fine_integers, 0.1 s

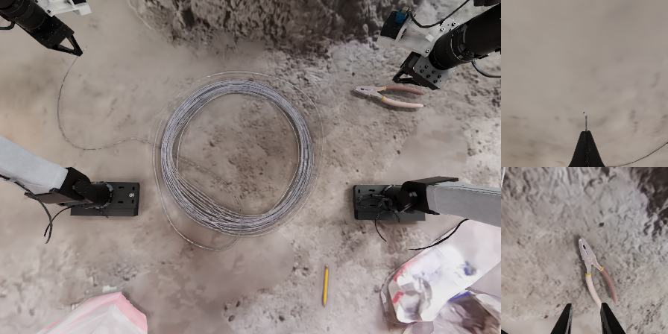R 283 -350 152, 19 4 -98, 84 -52 14, 29. L 377 445 95, -4 -1 -100, -62 -78 3, 1. Camera 40 -25 559, 8 2 -100, 1 -100 -2
28348,-35021,15166,26762,15013,2810,2899,37748,44507,9484,29453,-10233,-472,86

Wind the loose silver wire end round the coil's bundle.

28354,-35006,15170,26765,15014,2810,2960,37608,40686,9775,28923,-12087,-269,0
